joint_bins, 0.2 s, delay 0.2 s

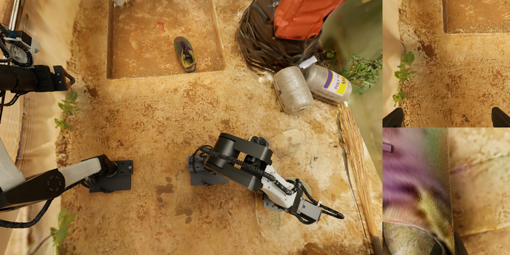R joints -123 82 46 -37 -1 -15, -153 -473 56, -15 -25 -96, -95 31 6, 10. L joints 13 77 99 -83 6 11, 278 277 313, 49 1 -87, 1 -100 0, 94. Camera -10 -123 744, 25 -5 -97, -6 -100 3

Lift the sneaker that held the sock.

128 124 143 116 126 130 0 124 129 119 146 133 137 255
